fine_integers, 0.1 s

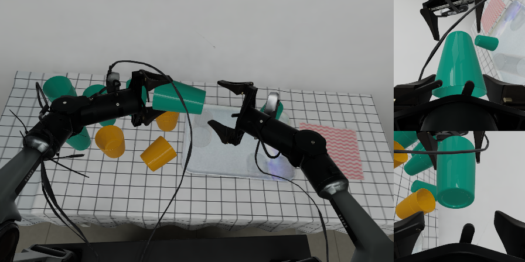R 358 -71 298, 60 75 -29, 54 -11 83, 99. L 375 63 297, 49 -83 -26, -33 9 -94, 79. Camera 5 10 838, 45 -5 -89, 4 -100 8
35788,-7059,29779,13748,20275,18111,9931,37479,6327,29734,-8938,21829,-17897,7890

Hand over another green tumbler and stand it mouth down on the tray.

35691,-6417,30208,13526,20385,18333,9980,37556,6218,30491,-8880,21669,-18118,3762
